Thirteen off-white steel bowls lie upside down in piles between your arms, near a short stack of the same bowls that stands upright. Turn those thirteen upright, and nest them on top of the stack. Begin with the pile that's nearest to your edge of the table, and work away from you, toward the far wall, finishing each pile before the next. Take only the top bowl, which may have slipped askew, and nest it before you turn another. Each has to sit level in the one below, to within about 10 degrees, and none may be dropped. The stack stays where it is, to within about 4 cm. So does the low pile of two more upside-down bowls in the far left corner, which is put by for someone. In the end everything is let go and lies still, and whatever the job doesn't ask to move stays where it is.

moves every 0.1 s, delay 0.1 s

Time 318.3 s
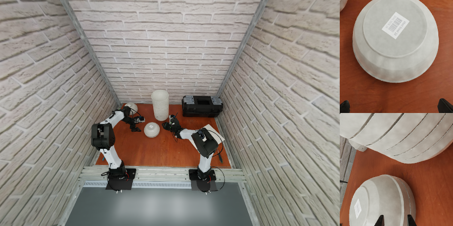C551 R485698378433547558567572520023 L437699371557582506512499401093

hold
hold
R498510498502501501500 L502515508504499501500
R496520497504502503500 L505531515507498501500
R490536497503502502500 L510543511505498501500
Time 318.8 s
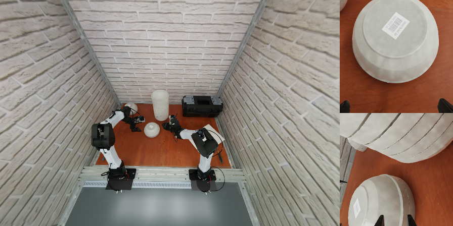C551 R485702377434546559567572520023 L437701372557582508513501401093

R485542499501501501500 L512547507502498501500
R483530504501501501500 L511538503501499501500
R485517508502500501500 L509528501500500501500
R488498511504501503500 L504516502
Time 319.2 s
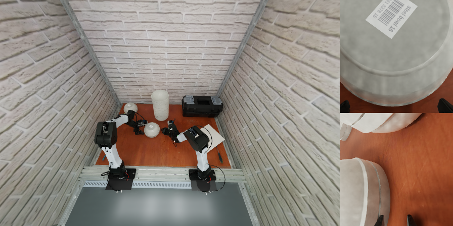C551 R482717374435550557569571517023 L442713370557582505513497401093

R492495509503501502500 L501510503
R495496506 L498507501
R496496505 L498507500
R496496505 L498507499
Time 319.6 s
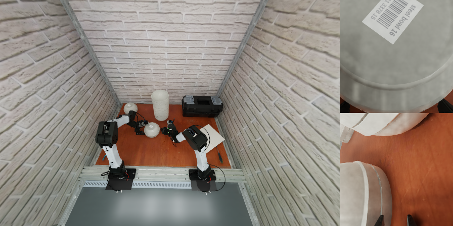C551 R481717376434549558568571518023 L443714371557582506513498401093

R496496505 L498507499
R496496504 L498506500
R497496503 L498504501
R498496502 L498503501
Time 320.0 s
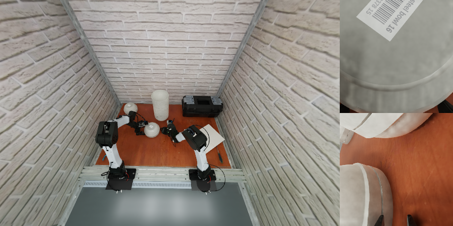C551 R480717376435548558568571518023 L443715371557582506513498401093

R499497502 L498502500
R499498501
hold
hold
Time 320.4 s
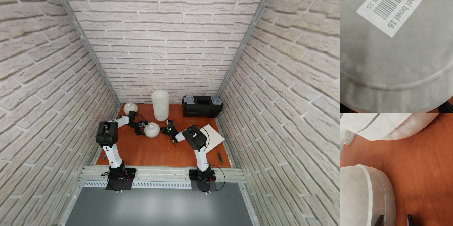C551 R480716377434547559568571518023 L442716371556583506513499401093

hold
R497499497500499500500 L504500499500501500500
R494500494500498500500 L509500498501503500500
R486495489500494502500 L514498498501504498500
R479490486501491504500 L517496500502504496500
R473485482502487506500 L523490500503505491500
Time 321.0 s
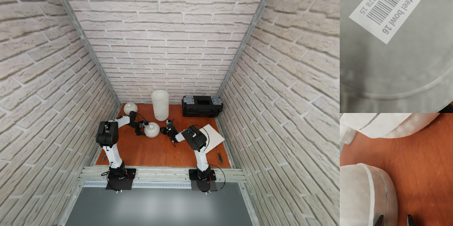C551 R479716376434547559568571519023 L443716371556583506512499401093

R466480477502484508500 L532484500503506487500
R466481477502484508500 L531485500503506487500
R467481478502484508500 L531485500503506487500
R467481478502484508500 L531485500503506487500
R467481478502484508500 L530485500503506487500
R467481478502484508500 L531485500503506487500
R467481478502484508500 L531485500503506487500
R467481478502484508500 L530485500503506487500
R467481478502484508500 L530485500503506487500
R477486485501489506500 L522489500502504491500
R487491492501493504500 L513493500501502494500
R496496498500497502500 L505496500500500497500
R504500503500501500500 L497499500500499500500
R506499504 L495499501500498500500
R507498505 L493499502
R504497502 L496499501
R501496499 L499499501
R501496499
R502496500
R503496500
R503496500 L499498501
R503496500
R503496500
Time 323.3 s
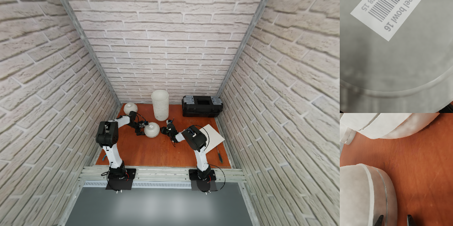C551 R479716376435548559568571519023 L443716371556583506513499401093

R502496500
R502496500
R501496499
R500496499
R500496499
hold
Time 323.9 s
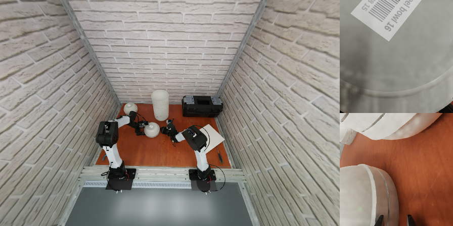C551 R479715376434547559568571519023 L443716371556583506513499401093

hold
R501502499
R501503499
R501502499
R501502499
R501502499
hold
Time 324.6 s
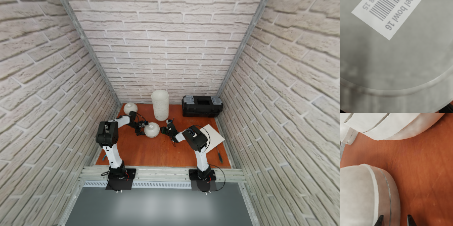C551 R479715376434547559568571519023 L443716371556583506513499401093

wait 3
R497500498500499500500 L503499500501501499500
R495500496 L507499500501502499500
R487495491500495502500 L512497500501503498500
R481491488501492504500 L516495500502504496500
R474486484502488506500 L523490501503505491500
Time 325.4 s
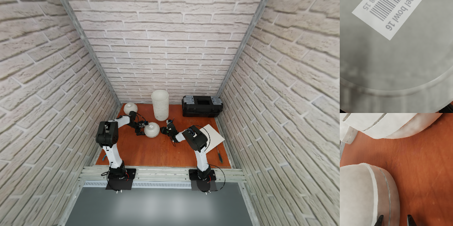C551 R479715376434547558568571519023 L443716371556583506513499401093

R468481480502485508500 L531484501503507487500
R468482480502486508500 L530485500503507487500
R468482480502486508500 L530485501503506487500
R469482481502486508500 L529485502503505487500
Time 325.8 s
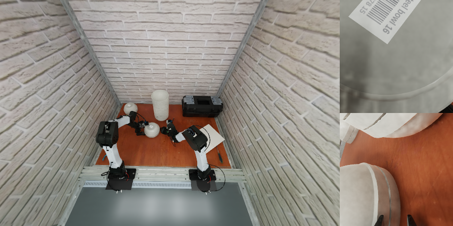C551 R479715376434547558568571519023 L443716371556583506512499401093

R469482481502486508500 L529485502503505487500
R469482480502486508500 L529485502503505487500
R469482480502486508500 L529485502503505487500
R469482481502486508500 L529485502503505487500
R469482480502486508500 L529485502503505487500
R466473478502480514500 L531477499502504486500
R463463475502474520500 L533469496501503484500
R465450471500468527500 L536458495502502482500
R468440467500464531500 L540449496503501479500
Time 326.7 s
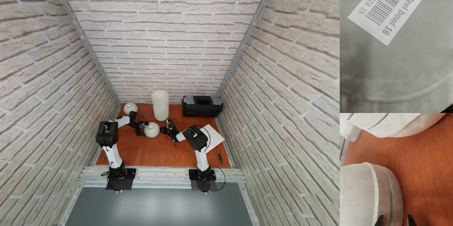C551 R478713376427543553561576522023 L443715370556583505513497401093

R475433463496462532500 L545437497508500474500
R481430458493461532500 L550429498511500469500
R487429455490462530500 L552422493513501465500
R492432453487464528500 L553417493515501462500
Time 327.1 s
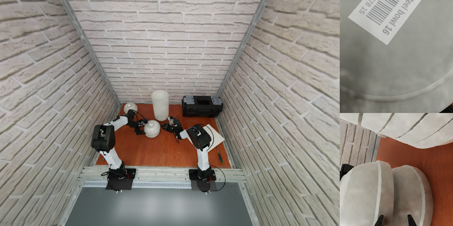C551 R481698375410523537534591525023 L447702368564576513520500402093

R494438451485468524500 L552414490517503461500
R497445450483471520500 L551413489518504461500
R497450451482474517500 L549411488520505462500
R498455452480476515500 L547410488522506463500
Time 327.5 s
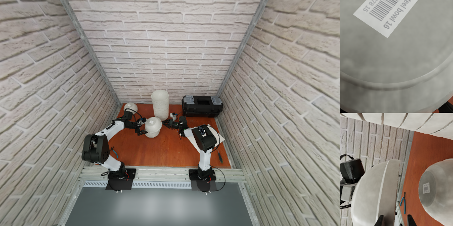C551 R485678371403504523508598518023 L455687362577559525528503404093

R497459458480482513500 L545407488524507465500
R497462464479488512500 L543405487526507466500
R494467465478490509500 L540403489528506468500
R490472465477491507500 L536402491530503470500
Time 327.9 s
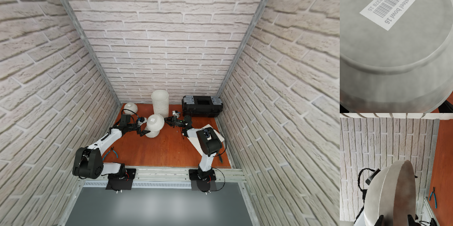C551 R490660367403489522490599505023 L462673357586537534535505406094

R487482468475494505500 L534396491532504470500
R485492471472496502500 L532392489534503470500
R483495479471501501500 L533386487535508469500
R480497486471504500500 L534380484536512468500
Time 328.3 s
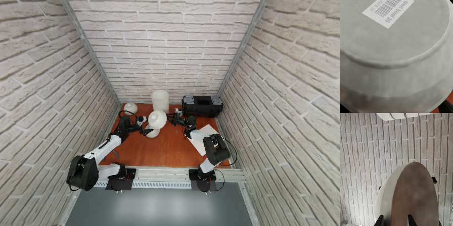C551 R494642364408478533476597498024 L469659355591516539538506408094

R478510494469509497500 L530383487537516470500
R475526502467511494500 L525390489537518472500
R468549513464511490500 L519402498534520477500
R463568520462511487500 L515410503532521480500
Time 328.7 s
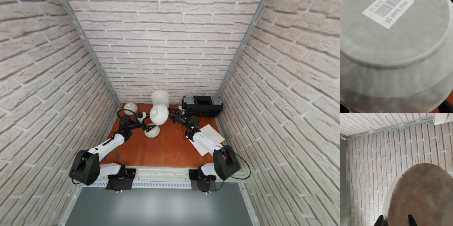C551 R496623363421468552462592499024 L476646359595496530530504405094

R456586521462504484500 L510422509530517485500
R451603518461498480500 L506433512528512488500
R453607511464492479500 L504437502528507489500
R456609505466489478500 L504439493527504490500
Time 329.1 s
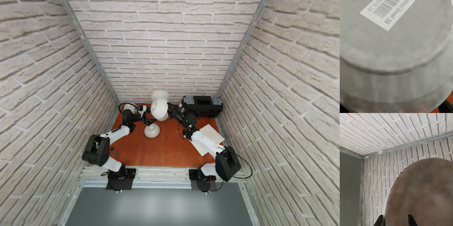C551 R495618369432466565454589498024 L477643368598489517518503402094

R458609499467486477500 L505438486527502490500
R458608497468486477500 L506436485529501490500
R458609497469486476500 L506436485530500490500
R458609497469486476500 L506436486530500491500
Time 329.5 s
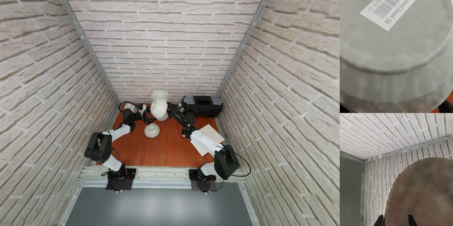C551 R495618370432466566453588497024 L477643368598489516516500401094

R458609497469486476500 L506437486530500491500
R458609497469485476500 L506437486530500491500
R458609497469485476500 L506437486530500491500
R458609497469485476500 L506437486530499491500
R460606497468485476476 L506438486530500491500
R461603497468485476476 L506438486530500491500
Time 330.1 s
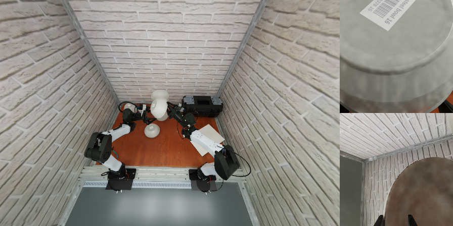C551 R495616370434465566452588499010 L477643368598489516516501401094

R460607498467484476490 L507437486530499490500
R458610498466483476495 L504438490530497490500
R466585503474487481500 L502451494525497492500
R475557506482492487500 L500464498520497494500
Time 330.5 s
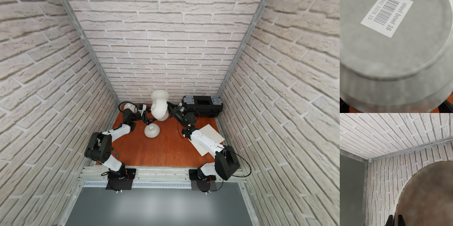C551 R496615370434465566452588500005 L477643367599489513514500401094

R483530504491494491496 L495480500514498495500
R492502501501497495496 L490495502509499497500
R489498493510492486496 L477494510506498497500
R486496487518488476496 L466492519503496497500
R481495480527484467496 L462486545497490499500
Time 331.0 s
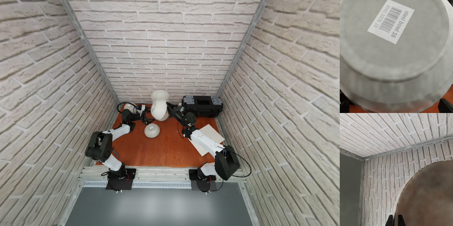C551 R493618369427470562462593500005 L472643368598488514514502401094

R480488475534482465496 L467483564493487501500
R478486470539480465496 L480480567492487504500
R476492468540480465496 L487486563490487507500
R476504469538481465496 L493495552489487509500
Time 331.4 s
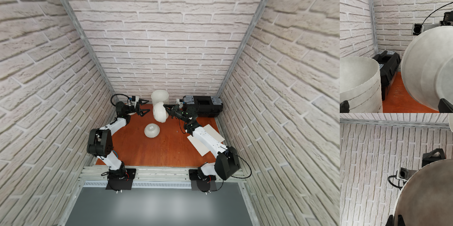C551 R488618362410485540494597523005 L462633386596490525525500403094

R477513471537481465496 L495501545488487511500
R479520473535482466496 L498508534488489513500
R478524473534482466496 L499512527488490515500
R479530472533481466496 L502516514488492517500
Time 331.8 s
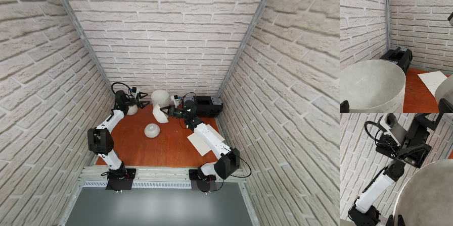C551 R483622354403508523519582553005 L461627396594502534534496406094

R482532473533481466496 L504519505487493519500
R485535475534481465496 L505522492487496521500
R488537476535481464496 L508523482488499523500
R490537480536481464496 L509526470488503524500
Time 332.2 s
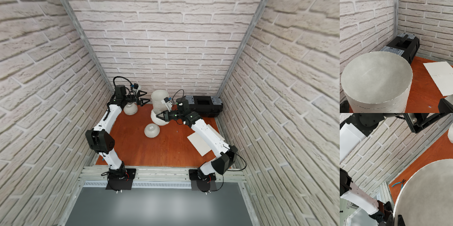C551 R477631346407535511530555578005 L462626395590520539541495409094

R492537484537481464496 L509527461488505526500
R494533489535482466496 L511526454490507526500
R495529493534483468496 L513523449492509525500
R493519496527486477496 L519521458495509519500
